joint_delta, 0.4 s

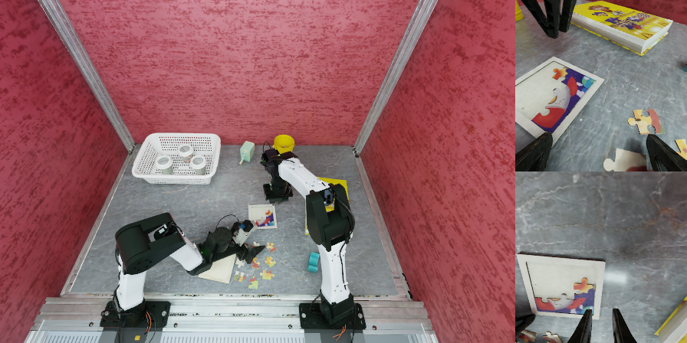R joints 23 120 100 -68 0 13, 377 -142 66, 2 1 -100, 17 -99 -1, 19. L joints -55 115 32 59 3 -2, 249 -63 19, 49 -77 -41, -83 -55 5, 93. Camera -118 -66 866, 63 0 -78, 1 -100 1

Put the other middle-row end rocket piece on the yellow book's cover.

R519537483546495571499 L501503501482507499501
